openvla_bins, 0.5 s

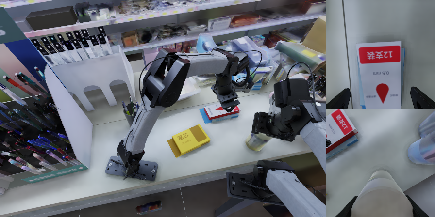R 358 73 562, 22 25 94, 94 22 -28, 64. L 277 -24 717, 33 57 76, 19 75 -64, 86. Camera 630, -9 -63 -77

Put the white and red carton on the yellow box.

128 128 128 128 128 128 138 128 136 136 127 126 126 237
